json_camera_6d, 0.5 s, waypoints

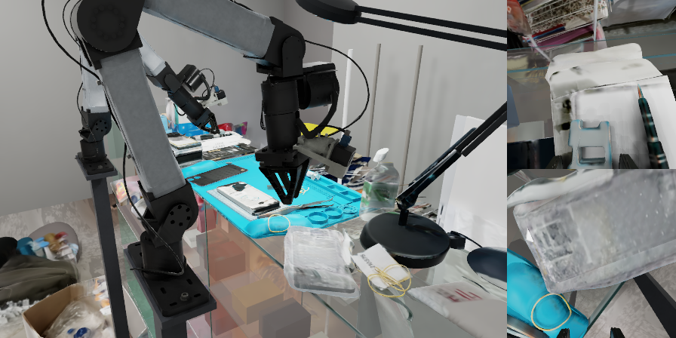R 63 44 658, 12 95 28, -47 30 -83, 27. L -132 -131 1303, 61 61 51, 42 30 -86, 39. Camera 371, 0 -94 -34
{"right": {"position": [0.063, 0.044, 0.658], "rotation": [0.876, 0.028, -0.481, -0.466, 0.299, -0.832], "gripper": 0.027}, "left": {"position": [-0.132, -0.131, 1.303], "rotation": [0.674, -0.735, 0.072, 0.416, 0.297, -0.859], "gripper": 0.039}}

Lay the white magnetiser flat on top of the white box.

{"right": {"position": [0.063, 0.044, 0.659], "rotation": [0.876, 0.028, -0.481, -0.467, 0.299, -0.832], "gripper": 0.028}, "left": {"position": [-0.154, -0.194, 1.272], "rotation": [0.642, -0.766, 0.033, 0.415, 0.311, -0.855], "gripper": 0.039}}
